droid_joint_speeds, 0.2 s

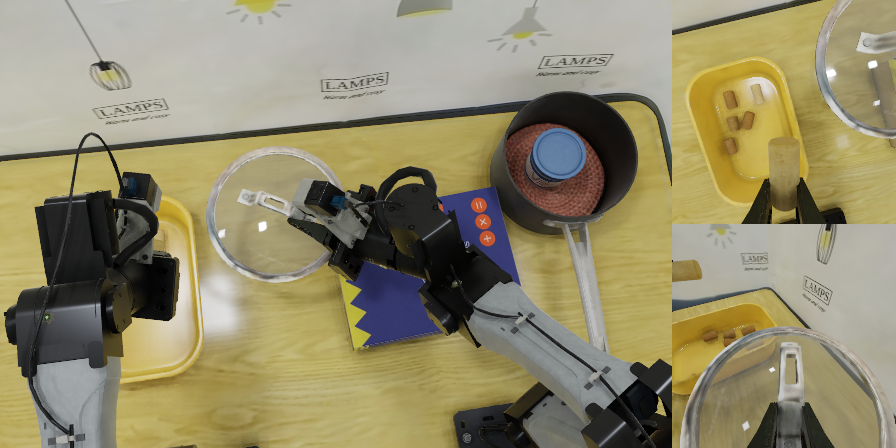R joints 31 77 34 19 -26 -11, 295 30 165, 49 79 -36, 85 -53 0, 18. L joints -2 69 72 -74 6 13, 246 206 212, 32 -11 -94, -27 -96 2, 17. Camera 59 24 1056, 24 -4 -97, -16 -99 0

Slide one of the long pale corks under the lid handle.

[0.00, 0.00, 0.00, 0.00, 0.00, 0.00, 1.00, -0.67, 0.40, 0.26, 0.09, 0.23, 0.01, 1.00]
